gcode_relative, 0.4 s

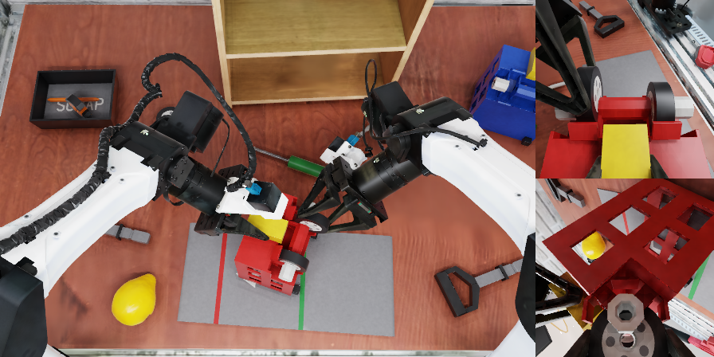R 246 -55 139, -35 73 -58, -26 -67 -70, 52. L 234 24 146, -27 -75 -61, -94 34 0, 30. Camera 22 22 855, 37 0 -93, 0 -100 0

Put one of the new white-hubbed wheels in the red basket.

T1 G91 G1 X-0.1 Y0.3 Z0.5 A-0.1 B0.1 C-0.3 S62.5
T2 G91 G1 X0.0 Y0.0 Z-0.4 A0.0 B0.0 C0.0 S0.0
